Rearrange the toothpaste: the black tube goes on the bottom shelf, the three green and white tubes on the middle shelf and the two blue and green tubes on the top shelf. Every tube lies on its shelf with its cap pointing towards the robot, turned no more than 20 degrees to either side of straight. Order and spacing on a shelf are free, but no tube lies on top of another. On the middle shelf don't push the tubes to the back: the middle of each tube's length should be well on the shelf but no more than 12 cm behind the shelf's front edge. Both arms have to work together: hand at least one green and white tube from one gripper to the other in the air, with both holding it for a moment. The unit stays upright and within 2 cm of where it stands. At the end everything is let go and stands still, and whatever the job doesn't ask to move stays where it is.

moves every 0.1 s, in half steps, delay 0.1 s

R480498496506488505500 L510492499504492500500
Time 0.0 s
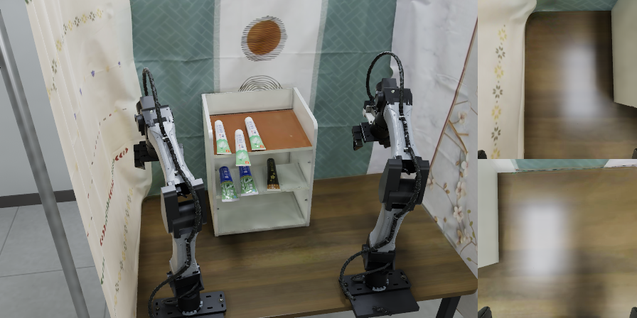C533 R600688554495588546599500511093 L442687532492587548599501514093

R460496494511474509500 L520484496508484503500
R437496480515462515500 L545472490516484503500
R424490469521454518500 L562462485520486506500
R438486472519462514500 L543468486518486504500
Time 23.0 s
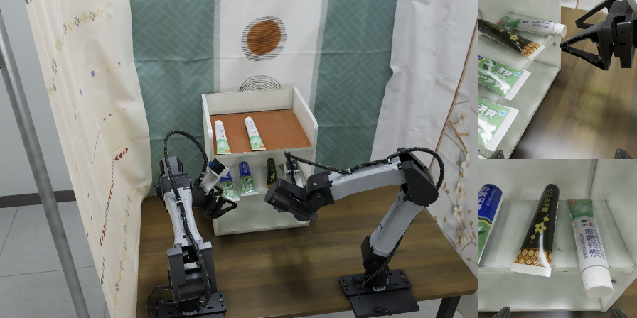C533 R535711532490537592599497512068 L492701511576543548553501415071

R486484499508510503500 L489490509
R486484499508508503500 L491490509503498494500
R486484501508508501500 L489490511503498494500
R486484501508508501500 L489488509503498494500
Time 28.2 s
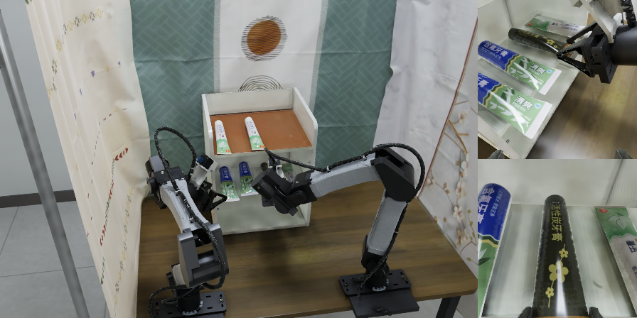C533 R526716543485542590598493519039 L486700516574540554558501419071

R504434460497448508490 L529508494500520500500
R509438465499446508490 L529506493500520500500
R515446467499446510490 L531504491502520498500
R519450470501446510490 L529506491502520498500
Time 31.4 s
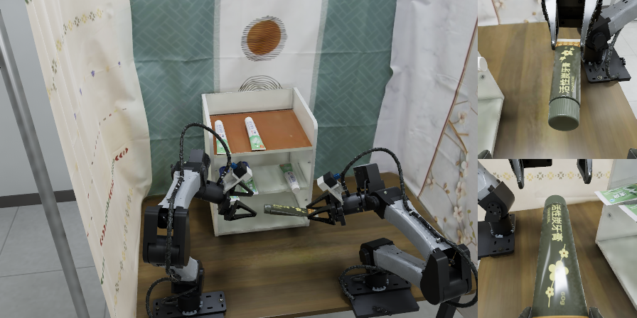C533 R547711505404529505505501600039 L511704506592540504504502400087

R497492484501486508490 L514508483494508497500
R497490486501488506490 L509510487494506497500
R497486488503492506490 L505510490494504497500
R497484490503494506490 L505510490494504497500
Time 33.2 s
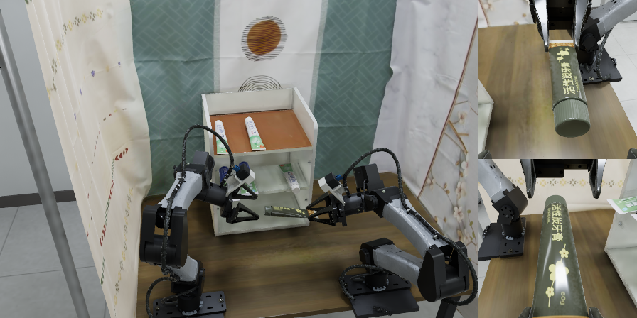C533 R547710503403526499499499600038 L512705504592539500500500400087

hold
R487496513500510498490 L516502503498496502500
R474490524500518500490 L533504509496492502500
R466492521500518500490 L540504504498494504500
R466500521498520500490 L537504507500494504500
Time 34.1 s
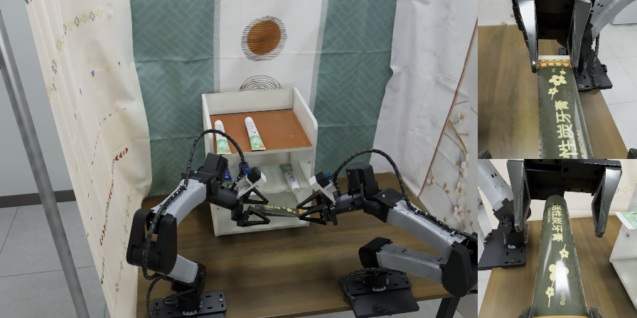C533 R539707501403525499498499600038 L520706500592539496498494400064

R498516520498512498490 L502502518508494505482
R498518518498510498490 L503502516508496503500
R499518514498508498490 L501502516508496503500
R499518514498508498490 L501502514508496503500
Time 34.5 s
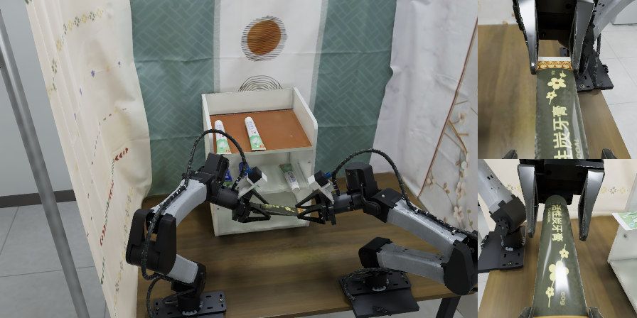C533 R539708502403526501501500600038 L520706501592540497499495400055

R499514512498506498490 L501502512506496503500
R499506508 L501500508504498502460
R500502504 L502500504502498502460
L500500502500500500465
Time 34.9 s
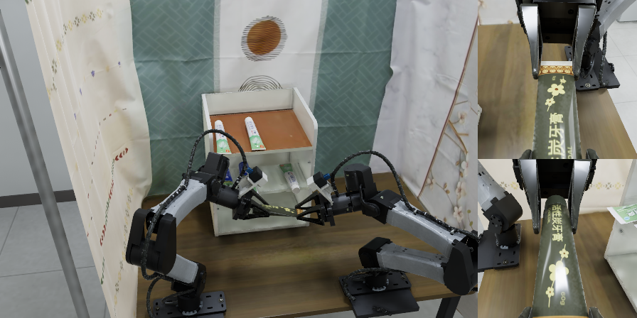C533 R539709503403526502502500600038 L520706502591540499500497400031

L500498500500500500470
L500498502500500500470
L500498500500500500470
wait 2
R500500502502502500524
R500500500500500500524
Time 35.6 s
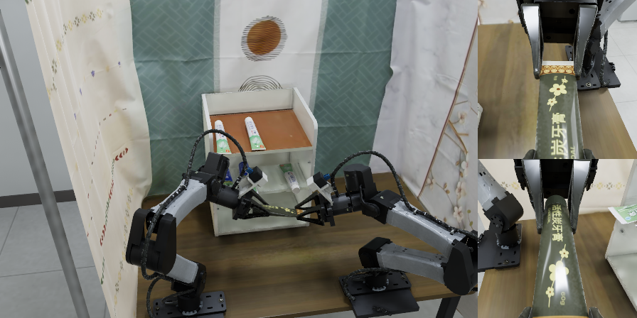C533 R539709503403526502502500600039 L520707502591541499500497400031

R500500500500500500521
R502502496 L500496498
R501504494 L500494498
R501504494 L500494498
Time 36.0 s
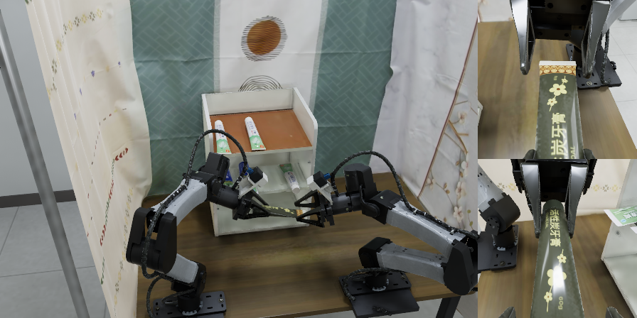C533 R539709503403525504503499600061 L520707503591541499501496400031

R513512487494494495514 L491494493500504498490
R524522480493492493514 L479494488
R530504507495508493508 L476494516504490500490
R529482531498524496500 L476496546506476503490
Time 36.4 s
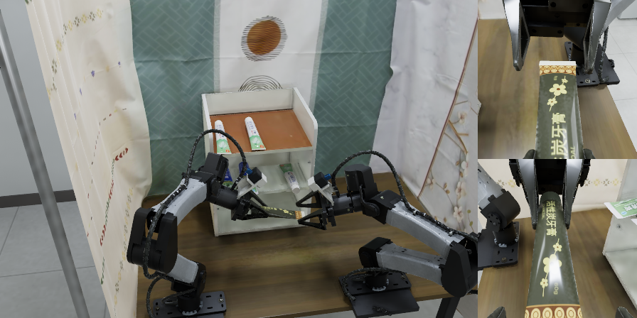C533 R541711504404528504505502600074 L518708503590543500502495400031

R518462542500530496500 L489502559508468503490
R510446543502532496500 L498512568508462505490
R502444542500532496500 L506522567506460505490
R498450542497534494500 L512532565504460504490
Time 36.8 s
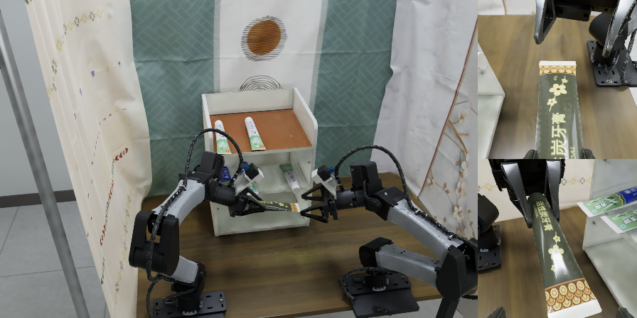C533 R543705510406529518520501598075 L517709510588544514517498401031

R496456544497534494500 L516532564504458502490
R496456546497536494500 L516528566506456501490
R498456546496538496500 L516528566508456499490
R498454546498538496500 L516526568510454497490
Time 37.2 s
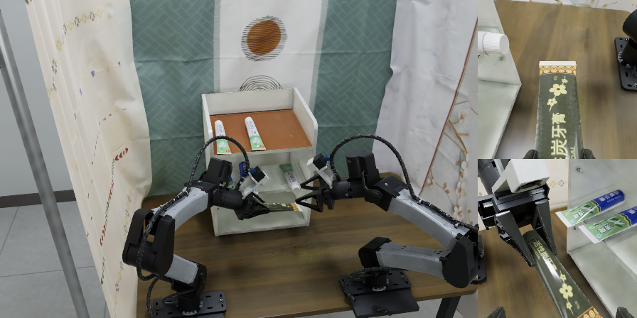C533 R540699515410533530532502595075 L521715516584547528532497405031

R498454544498538498500 L514528564510454497490
R498454546498538498500 L513526561510454497490
R498454544498538498500 L509522559510454495490
R498454542500538498500 L505520557510452495490
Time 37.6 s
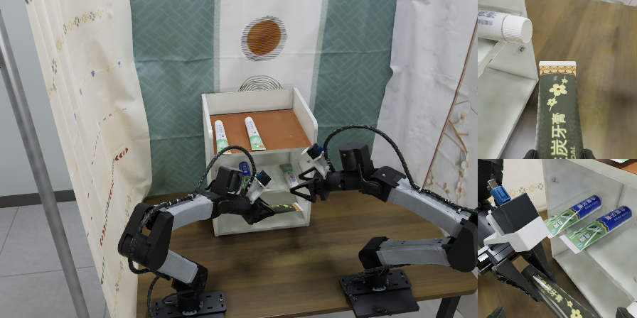C533 R538693520417536542547503588075 L525723522576549543550499413031

R496454540500538500500 L499520552513452493490
R499454538500536500500 L496516548513454493490
R499456538500538500500 L490514547513454491490
R497456536502536500500 L488510545515452491490
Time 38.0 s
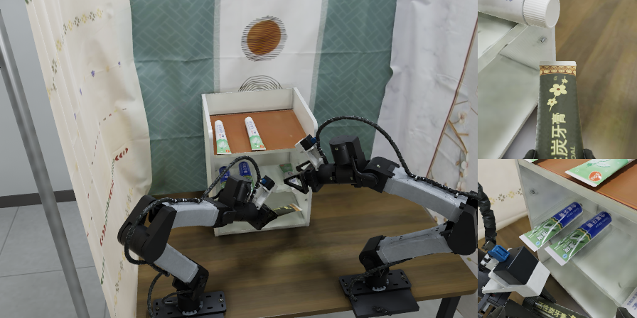C533 R535689524423538552557503582075 L525728525568549554562500422031

R495458532502536502500 L484510541515452491490
R497458534502536502500 L481510538515452491490
R497458532502536502500 L475510538515452491490
R497456530502536502500 L473508536515452489490
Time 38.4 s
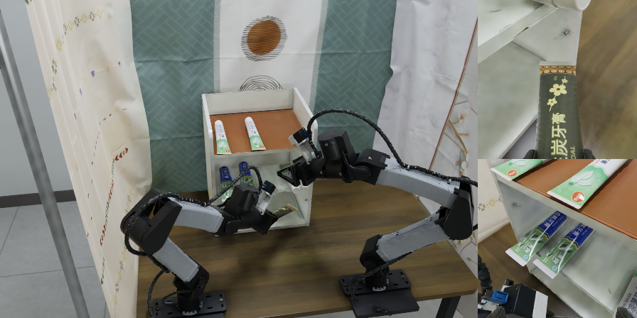C533 R531685527433540562569502573075 L525733527557547568576502435031

R496458526502536502500 L471508532515454489490
R496462526502536500500 L469506529515454489490
R498460524504536502500 L465506527515452489490
R498462524504536502500 L464506525515452489490
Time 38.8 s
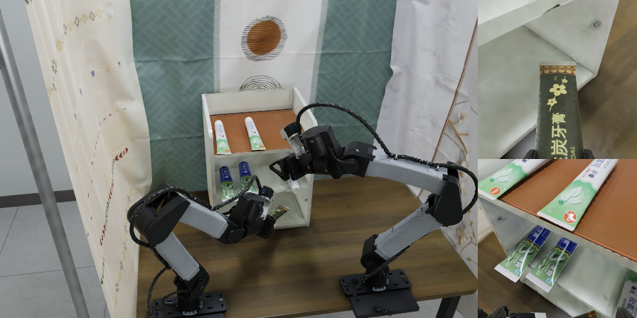C533 R527682530441542569577501564075 L523737529546545576585503447031

R494466520504532502500 L464510519515456491490
R493468515504530502500 L465514515513460493490
R497470514504526502500 L465508515513464493490
R501472512504524502500 L466502517513468493490
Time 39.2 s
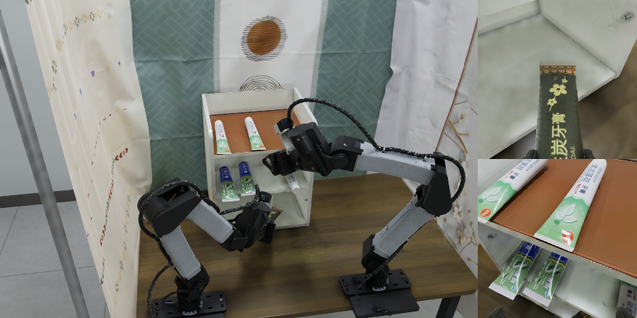C533 R523679531451541577584501554075 L521742529534543584592504461031

R505474512504524500500 L467500515513468493490
R503476512504522500500 L467500513513470493490
R503478510504522500500 L465504511510470495490
R503482510504522500500 L463506513510470495490
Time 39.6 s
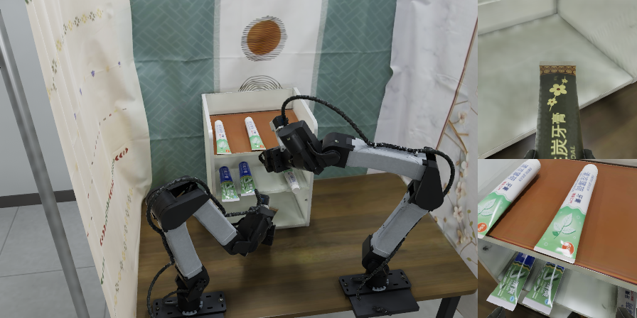C533 R522678532457541580588500548075 L519743530527540587595503469031

R503480510506520501500 L463506513510470495490
R501480510506520501500 L463506513510470497490
R501480510506520501500 L463506513510472497490
R499478508506518501500 L465506511510474497490
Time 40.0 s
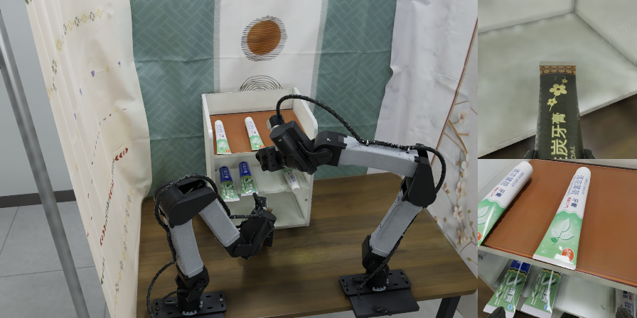C533 R520677533462541583591500541075 L516745532519539590598503478031

R501480508506518501500 L467504511510476497490
R503482508506516501500 L467504509510476497490
R503482508506516501500 L467502509510476499490
R503484506504516498500 L467502509510476499490
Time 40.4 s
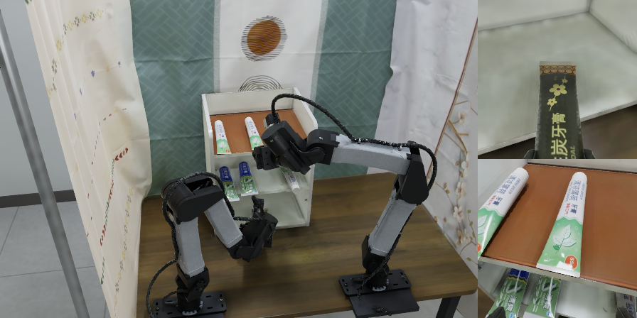C533 R518676534468540586594500535075 L514747533512538592599503486031

R503484506504516498500 L467500511510478499490
R505484507506514499500 L469498513510478497490
R507486507506514499500 L471496513510478497490
R505486507506514499500 L469496515510478499490
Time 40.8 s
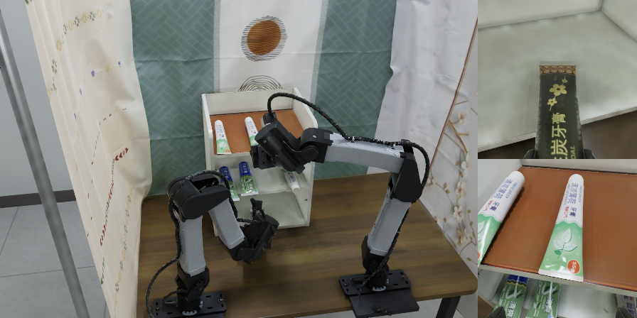C533 R517676535472540587595499531075 L512749533507537593600503491031

R503484506506514499500 L471494515510476499490
R503486506506514499500 L470494517510476497490
R505486507506514499500 L470492519510476497490
R505486507506514499500 L468494519510476497490
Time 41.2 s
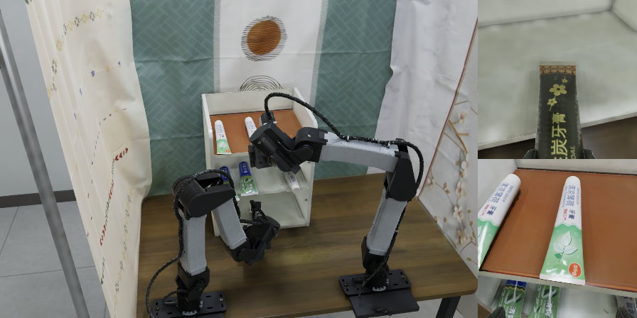C533 R515676535475539589596499527075 L511750534503536593600503495031

R506486505506514499500 L468492521510476499490
R504486504506512499500 L468492521510476499490
R504486504508512497500 L468492521510476499490
R503486506508512497500 L466494519510478499490
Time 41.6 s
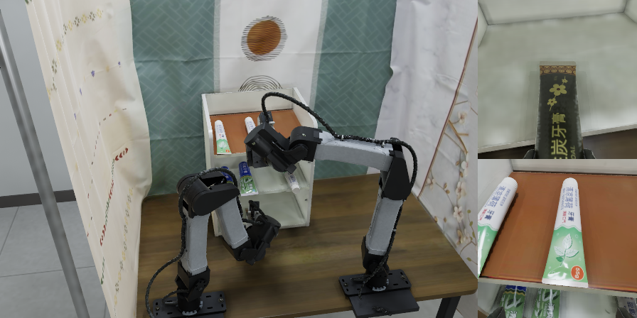C533 R514676536478539590597500524075 L509751536498535593600502501031

R505486507506510497500 L471494515510480499490
R504486504506510499500 L469494515510480501490
R504486504506510499500 L470494517510480501490
R506488505506510497500 L470492517510480501490
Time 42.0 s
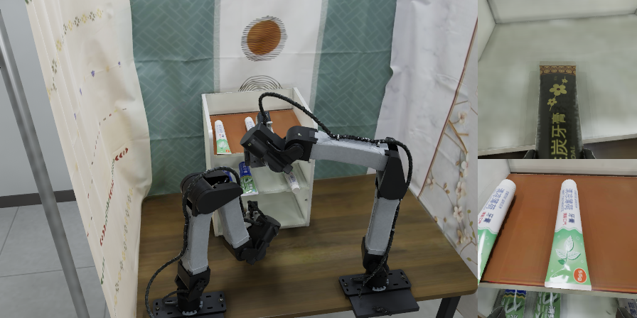C533 R513675536481538591598500521075 L508752538494535594600502505031

R508488505506508497500 L475490514510482501490
R510488503506506497500 L477488508508486499490
R510486503506506497500 L477488506508486501490
R510486503506506497500 L477490506508488501490
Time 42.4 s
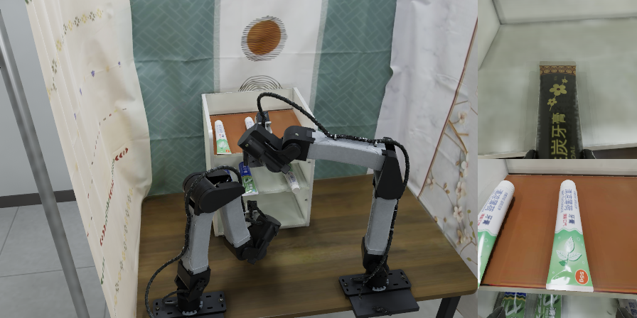C533 R513676536482538591598499520075 L507752539493534594600501507031

R510486503506506497500 L477490506508488501490
R508490501506504497500 L480492504506490501490
R504494500 L484496503504492502490
L490500499
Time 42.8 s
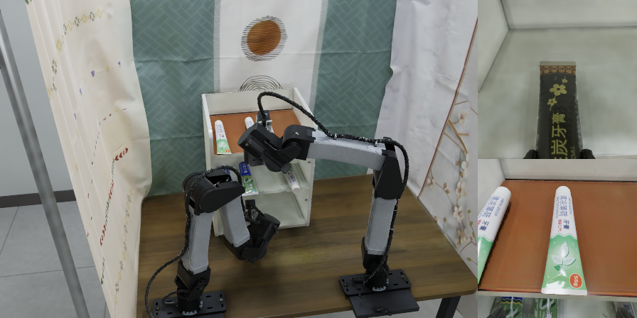C533 R514674537484535592598498517075 L505750540488531594599501512031

L494502497
L496504498
L498504498
L500504498
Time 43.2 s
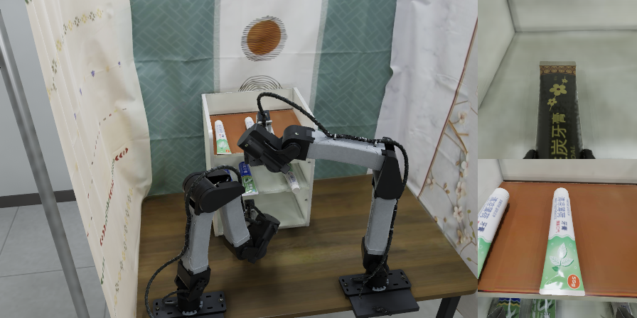C533 R514674537485535592599497517075 L505750540487530594599501513031

L500504498
L500504498
L500504498
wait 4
R490502519500498502488
R483504539500496504488
R481512551499498506494
R485522557
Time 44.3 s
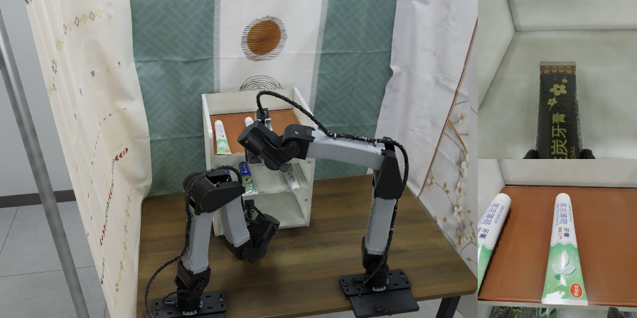C533 R513673541485534593599499516064 L505750540487531594599501513031

R486530547
R486530543498498502500
R485532533 L503508514498502496490
R486532527 L503514530497504492490
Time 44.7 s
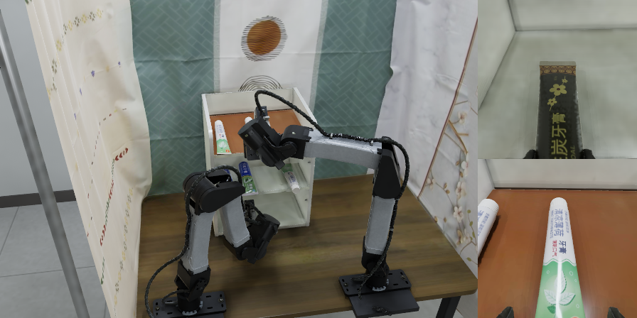C533 R513676548486534593599499515064 L504751540487531594599502513031

R490540521496496500500 L501520532497502492490
R494544520496498498500 L503516530499502494490
R497534516 L512502521503504494490
R495524510 L517490518505504492490
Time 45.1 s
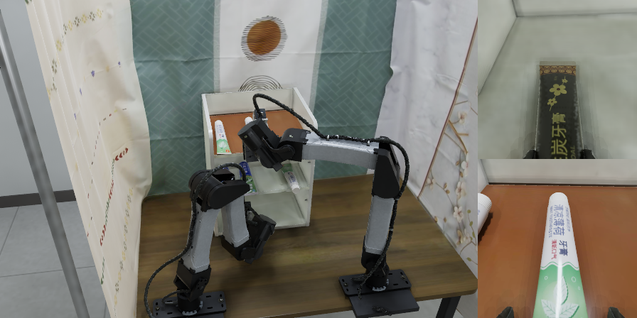C533 R513680551487534593599497515064 L502756543486535593599502514031

R493516505498496502460 L517488514505504494522
R495516506496498502460 L515488513504504496522
R496518504496498502460 L513488511504502496520
R498516502496498500463 L513488511
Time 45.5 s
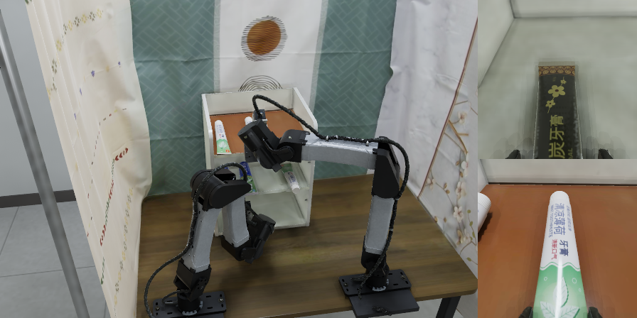C533 R512680551486534593599498515038 L503755543487534593599500513051

R498516502496498498463 L509490509
R500516500496498498463 L505494507
R502516498496498496490
R503496494496498496490 L490500473496496504500
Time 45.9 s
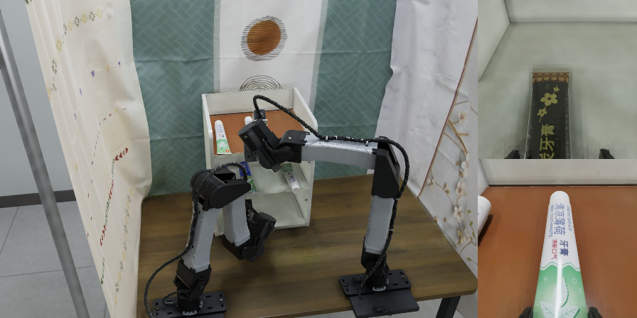C533 R512681552486533593599500515038 L504754544488533594599499513052

R505476488495498493490 L479502444493490509500
R505470488495498493490 L471502439493488509500
R499472488497490494490 L473496443497488508500
R495472488498484498490 L470498451499488508500
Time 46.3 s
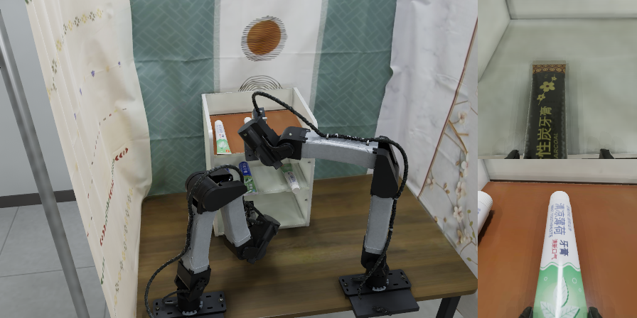C533 R512680551485537592598497517038 L504753539487535593599500514052

R502462482496468500490 L491486443497500512500
R510452475494456501490 L510472433495514514500
R523446472496450504490 L525456444493522513500
R525444470500452504490 L532452459491528511500
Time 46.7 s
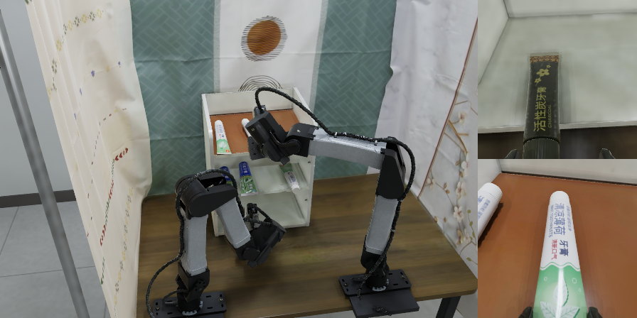C533 R514678549473542586594495532038 L509748530494536593600501506052

R522444476503460506490 L531460473491526513500
R522440478505462510490 L544458480491532511500
R526438478507464513490 L552452482491538509500
R524438480509470513490 L547456486491536507500
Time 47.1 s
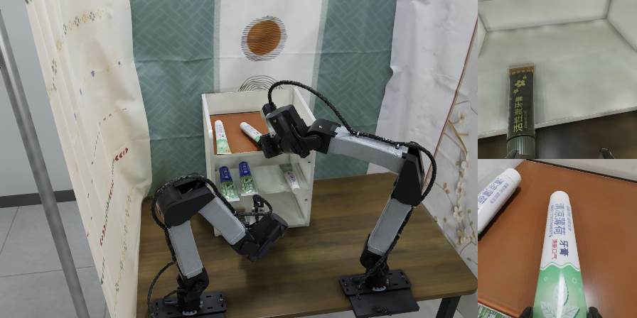C533 R520677547458547578587496550038 L515740528506538592600502492052

R526436476511468515490 L551448488492540505500
R526436474511464515490 L557446489491546507500
R522440480511472515490 L543460490491538507500
R522434474513468515490 L543454492493540505500
